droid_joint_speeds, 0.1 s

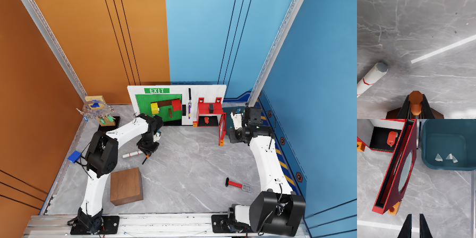R joints -8 76 70 -50 -7 -12, 339 -329 208, 55 6 -83, 12 -99 1, 12. L joints -32 127 103 -76 1 -5, 326 103 48, -17 9 -98, -45 -89 -1, 15. Camera -123 -69 888, 64 0 -77, -1 -100 -1

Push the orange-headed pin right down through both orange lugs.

[0.02, 0.12, 0.05, 0.06, 0.01, -0.02, 0.87, 0.02, 0.03, 0.03, -0.02, 0.03, 0.02, 1.00]
